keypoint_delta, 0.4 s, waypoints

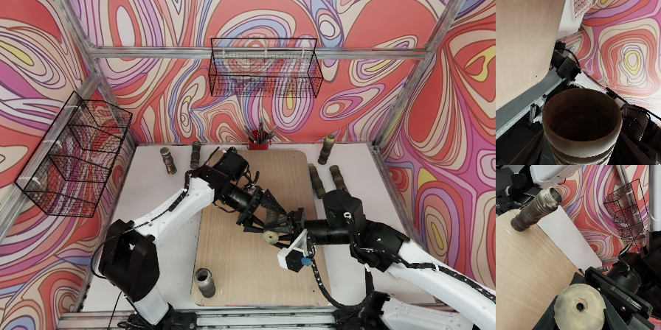R 59 597 268, -92 37 12, -24 -80 55, 37. L 77 634 322, 85 36 -38, 50 -78 39, 65. Camera 894, 0 78 63, 100 -1 0

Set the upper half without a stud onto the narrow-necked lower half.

R477473504506502461499521461 L444476521502511513495519516
